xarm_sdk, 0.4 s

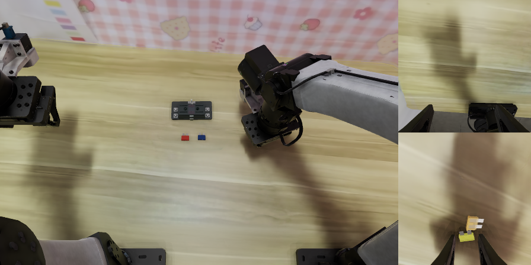R 273 -81 18, 0 0 -100, 36 -93 0, 30. L 237 347 190, 0 1 -100, 0 -100 -1, 76. Camera 43 61 622, 37 0 -93, 0 -100 0
right.set_servo_cartesian([272.7, -80.8, 17.8, 179.9, 0.2, 21.1])
right.set_gripper_position(271)
left.set_servo_cartesian([237.0, 346.5, 190.3, -179.6, 0.1, 0.2])
left.set_gripper_position(680)

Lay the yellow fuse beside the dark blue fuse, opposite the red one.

right.set_servo_cartesian([271.8, -81.4, 12.4, 179.8, 0.7, 21.1])
right.set_gripper_position(222)
